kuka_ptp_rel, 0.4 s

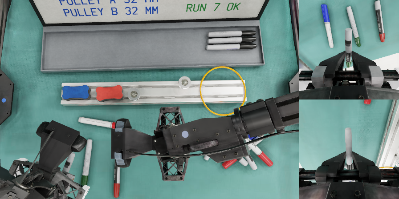R joints 15 24 2 1 66 13, -119 -46 78, 0 -2 -100, 100 3 0, 13. L joints -37 3 27 0 61 -104, -198 204 101, 1 1 -100, -39 -92 -2, 13. Camera -130 1 681, 20 0 -98, 0 -100 -1

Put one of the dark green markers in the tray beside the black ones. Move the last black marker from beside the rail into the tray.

R: PTP_REL {A1 -0.27, A2 -0.47, A3 0.62, A4 -0.10, A5 -0.20, A6 -0.18}
R: GRIP(0.0)
L: PTP_REL {A1 -0.03, A2 -0.12, A3 0.09, A4 -0.01, A5 0.05, A6 -0.04}
L: GRIP(0.0)
